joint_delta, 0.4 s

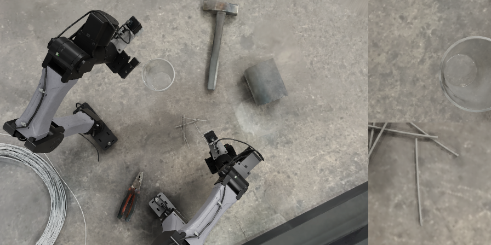R joints 4 89 62 -53 -27 -72, 294 -128 112, 12 48 -87, 98 -21 1, 5. L joints 11 77 98 -84 5 10, 274 273 313, 45 1 -89, 0 -100 0, 92. Camera 241 -27 1134, 3 4 -100, 76 -65 0

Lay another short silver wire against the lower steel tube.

R520523520479498485499
